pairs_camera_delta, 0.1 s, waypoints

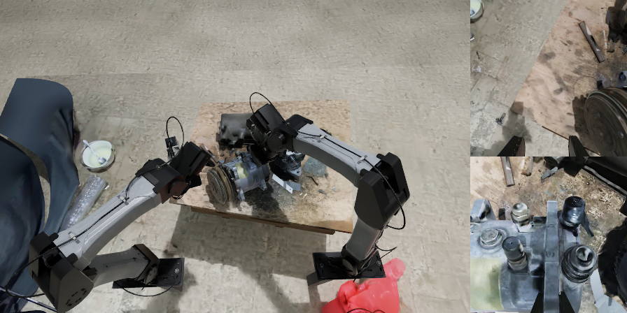R 76 5 879, -27 30 92, 85 -37 37, 12. L -158 57 799, -13 -3 99, 96 -26 12, 35. Camera 901, 0 -51 -86

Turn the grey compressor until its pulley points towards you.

R: position x=-23 y=-28 z=-11 rotation rx=+3.1 ry=-9.4 rz=-9.4 grip=-12 | L: position x=-39 y=-33 z=+11 rotation rx=-3.3 ry=-1.8 rz=+0.3 grip=+1
